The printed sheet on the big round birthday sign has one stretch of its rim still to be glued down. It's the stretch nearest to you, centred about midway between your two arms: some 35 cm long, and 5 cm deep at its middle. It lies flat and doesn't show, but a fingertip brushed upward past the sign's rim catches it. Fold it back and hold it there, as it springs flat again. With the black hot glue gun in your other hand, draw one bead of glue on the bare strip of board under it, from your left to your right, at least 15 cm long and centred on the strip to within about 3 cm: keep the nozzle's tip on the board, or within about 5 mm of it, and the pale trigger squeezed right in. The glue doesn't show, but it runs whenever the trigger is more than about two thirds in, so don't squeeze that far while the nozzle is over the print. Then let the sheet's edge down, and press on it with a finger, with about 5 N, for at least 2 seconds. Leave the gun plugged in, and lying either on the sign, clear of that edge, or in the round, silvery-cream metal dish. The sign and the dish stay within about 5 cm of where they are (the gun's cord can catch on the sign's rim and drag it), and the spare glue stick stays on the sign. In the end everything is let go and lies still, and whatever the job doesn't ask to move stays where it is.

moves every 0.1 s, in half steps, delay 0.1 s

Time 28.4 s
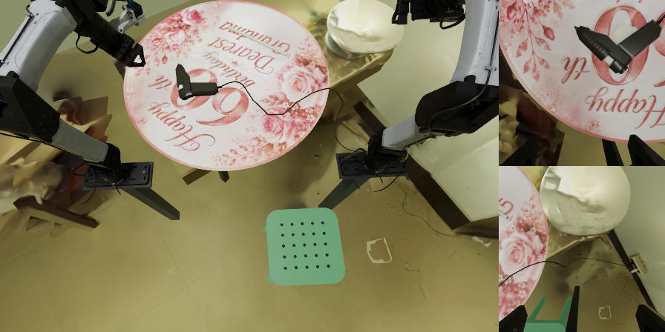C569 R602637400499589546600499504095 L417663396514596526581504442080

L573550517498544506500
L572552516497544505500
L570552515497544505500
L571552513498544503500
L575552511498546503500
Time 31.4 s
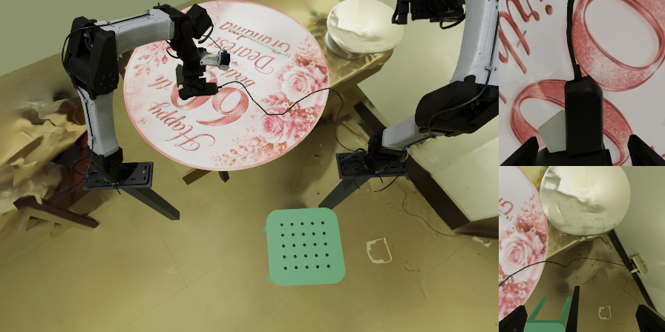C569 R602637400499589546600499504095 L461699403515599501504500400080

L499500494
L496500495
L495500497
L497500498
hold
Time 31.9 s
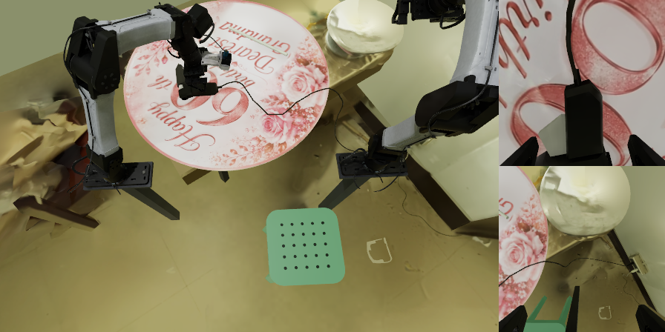C569 R602637400499589546600499504095 L461699402516599500503499400080

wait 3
L504510501
L510520500
L517534500
L521546498
L517542500
L512538501
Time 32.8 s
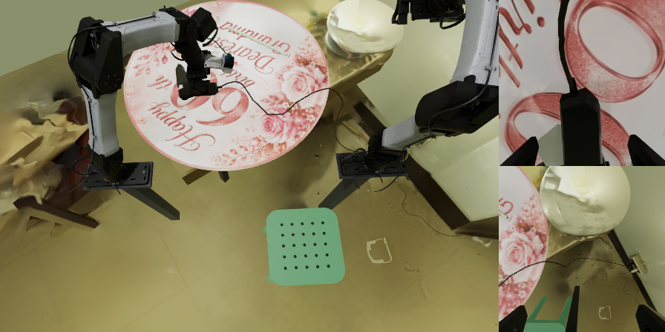C569 R602637400499589546600499504095 L464702401515599499501498400080

L509534504
L506528502
L504530501
L503530500
L502530501
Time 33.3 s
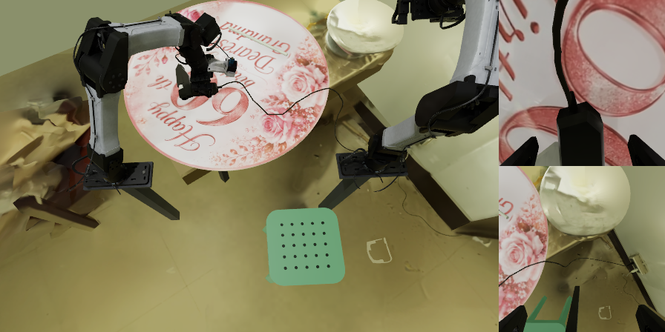C569 R602637400499589546600499504095 L465706402516599499501499400080

L503532500
L503532500
L503530500
L500524500
L498520499
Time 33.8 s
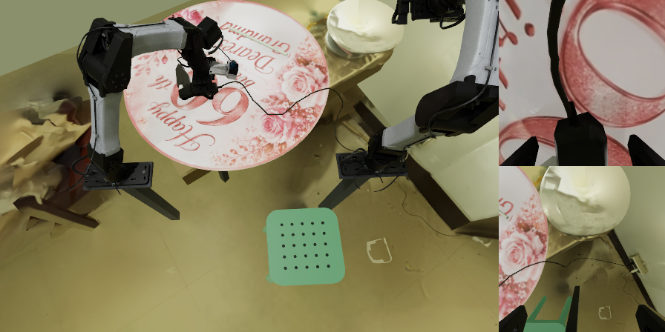C569 R602637400499589546600499504095 L466709402516599499501499400080

L498516499
L498514499
L497514498
L497514498
L497512498
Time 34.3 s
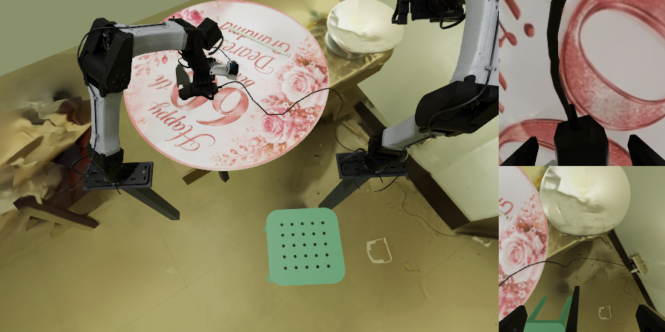C569 R602637400499589546600499504095 L466710402516599499502499400080

L497508500
L499504502
hold
hold
hold
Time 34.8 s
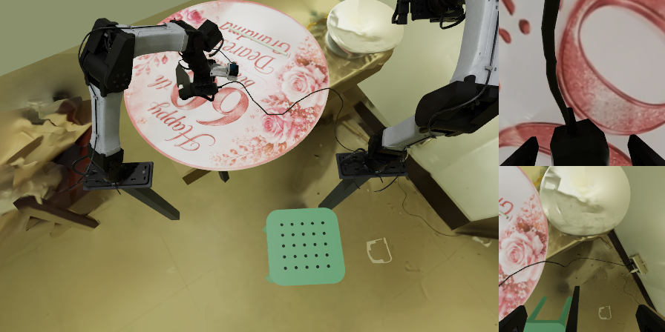C569 R602637400499589546600499504095 L466711401516599499503498400080

L496500502502500501460
L496500502502500501460
L496500502500500500464
L499498502500500500483
L499498502500500500484
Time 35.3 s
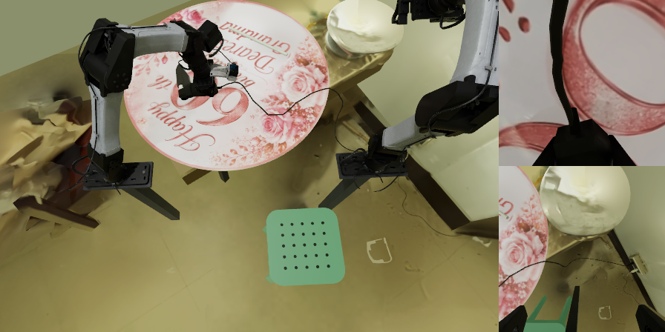C569 R602637400499589546600499504095 L466712401515599499503499400042

L499498502500500500484
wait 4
L499492502
L499486502
L500476503
L502468504
L502460504
L505452506
L507450507
L505450506
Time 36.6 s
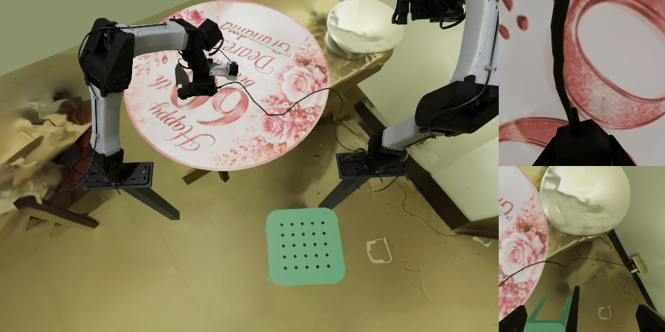C569 R602637400499589546600499504095 L466710401514599498503497400042

L505454506505502496490
L505458506505502496490
L506460509506500495490
L508460510506500495490
L509460511507500493490
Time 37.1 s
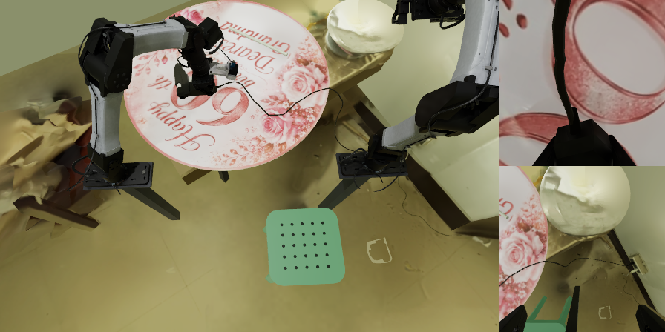C569 R602637400499589546600499504095 L465709400513599496503496400042

L509460511509502494490
L508464510507500493490
L507468507506500495490
L504476505505500496490
L505488503
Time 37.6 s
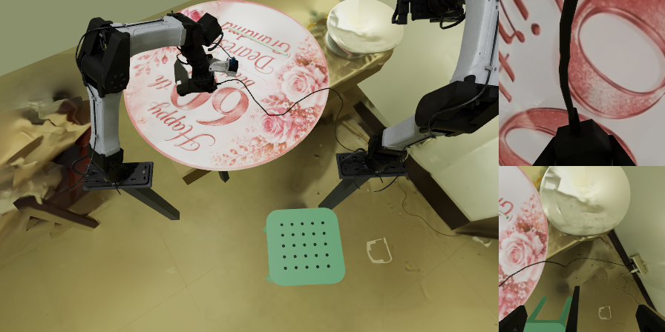C569 R602637400499589546600499504095 L466705402515599499503498400042

hold
L500504500
L498504499
L500504500
L500504500
L500504500
L500504500
L500504500
L500504500
L500504500
R486506502504502505500 L500498500505504493490
R472510502506504512500 L502490501508508486490
R449518506513508524500 L504478498514514476490
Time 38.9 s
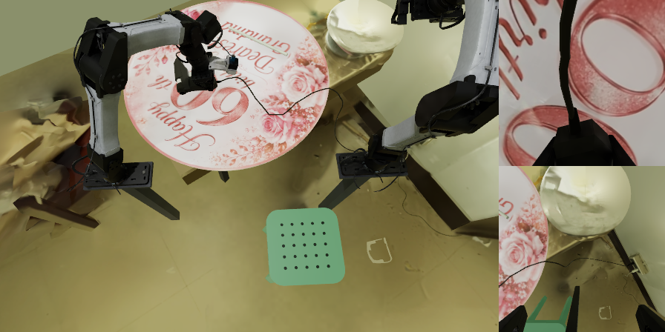C569 R601638400499589546600499504095 L466704402516599500503500400042

R433516509520512531500 L510462500520518465490
R420514512524514539500 L518452505527520458490
R416510519526514543500 L528450510531524453490
R417508525525514547500 L538454512533526453490
R414508528523514551500 L544458511533528453490
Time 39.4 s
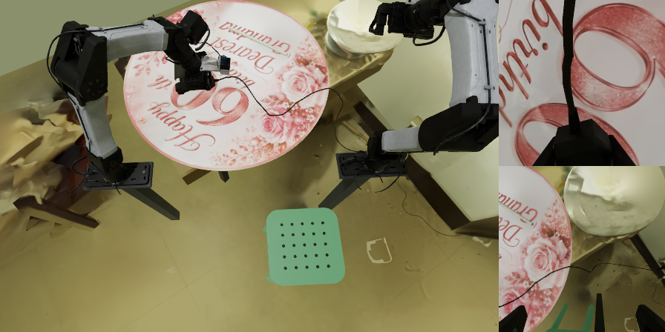C569 R588645399486584552599516500095 L466698400533594508494510401042

R414506528520512551500 L547458513536530452490
R413504529519512553500 L551454514539530452490
R413502527518510554500 L553452515542530451490
R413502527515508555500 L556448515543530449490
R413500527512506555500 L558448514545530451490
